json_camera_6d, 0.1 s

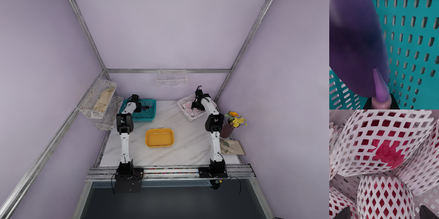R 337 -7 1055, 14 39 91, 95 20 -23, 81. L -271 -4 1112, 1 20 98, 2 98 -20, 19. Camera 891, 0 -64 -77
{"right": {"position": [0.337, -0.007, 1.055], "rotation": [0.273, -0.899, 0.344, 0.952, 0.201, -0.229], "gripper": 0.081}, "left": {"position": [-0.271, -0.004, 1.112], "rotation": [1.000, -0.023, -0.004, 0.022, 0.979, -0.204], "gripper": 0.019}}

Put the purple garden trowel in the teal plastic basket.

{"right": {"position": [0.343, 0.008, 1.075], "rotation": [0.271, -0.890, 0.366, 0.952, 0.191, -0.241], "gripper": 0.081}, "left": {"position": [-0.272, 0.001, 1.120], "rotation": [1.000, -0.006, -0.006, 0.004, 0.980, -0.201], "gripper": 0.006}}
